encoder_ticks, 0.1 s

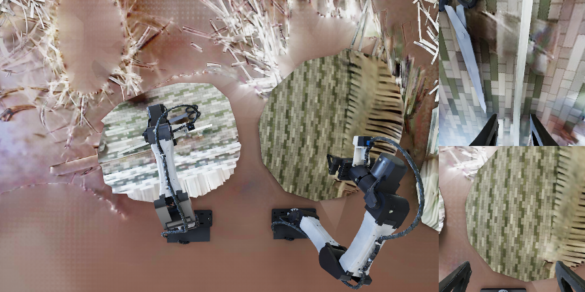R joints -13 78 99 -85 -6 -11, 275 -278 306, 46 0 -89, -1 -100 -1, 93. L joints 14 111 82 -60 0 85, 351 321 58, 2 1 -100, -94 -33 -2, 37. Camera 314 222 1143, 0 -10 -99, 1 -99 10
1899,2934,3179,1085,1980,1922,93,2211,3308,2981,1364,2046,3017,37

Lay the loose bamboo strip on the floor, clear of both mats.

1899,2934,3179,1085,1980,1922,93,2207,3328,2974,1368,2046,3032,36
